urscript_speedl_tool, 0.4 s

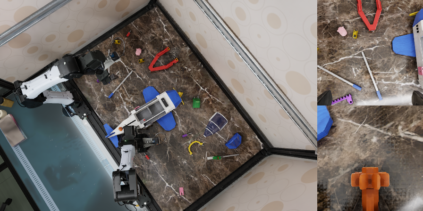R -45 1329 -11, 61 79 6, 11 -1 -99, 16. L -228 1055 342, 46 85 25, 47 0 -88, 92. Camera 1346, 0 99 15, 100 0 0

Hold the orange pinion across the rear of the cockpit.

speedl(in_tool([0.000, 0.001, -0.001, 0.01, 0.00, 0.00]), a=5) # right
rq_move(255) # right
speedl(in_tool([0.000, 0.000, 0.000, 0.00, 0.00, 0.00]), a=5) # left
rq_move(0) # left
